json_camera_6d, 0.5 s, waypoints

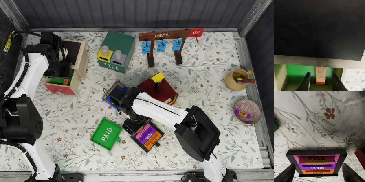R 18 153 902, 15 52 84, 70 -66 28, 78. L -318 -68 928, 0 23 97, 100 5 -1, 34. Camera 928, 1 -40 -92
{"right": {"position": [0.018, 0.153, 0.902], "rotation": [-0.702, -0.547, 0.456, 0.698, -0.658, 0.283], "gripper": 0.078}, "left": {"position": [-0.318, -0.068, 0.928], "rotation": [0.047, -0.972, 0.230, 0.999, 0.045, -0.013], "gripper": 0.034}}

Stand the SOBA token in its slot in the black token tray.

{"right": {"position": [0.017, 0.146, 0.889], "rotation": [-0.712, -0.552, 0.434, 0.691, -0.661, 0.293], "gripper": 0.078}, "left": {"position": [-0.318, -0.060, 0.937], "rotation": [0.041, -0.967, 0.251, 0.999, 0.039, -0.011], "gripper": 0.034}}
